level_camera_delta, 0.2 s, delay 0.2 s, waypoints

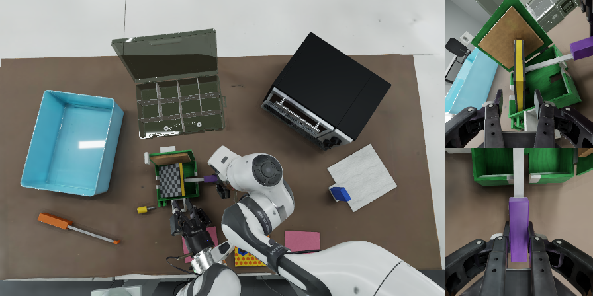R -10 837 16, -32 95 -4, -7 2 100, 23. L -119 786 -63, -45 37 81, 70 71 7, 45. Camera 877, 1 99 14, 100 -1 0

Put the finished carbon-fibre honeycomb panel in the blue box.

R500500500500500501477 L494508518500501500499
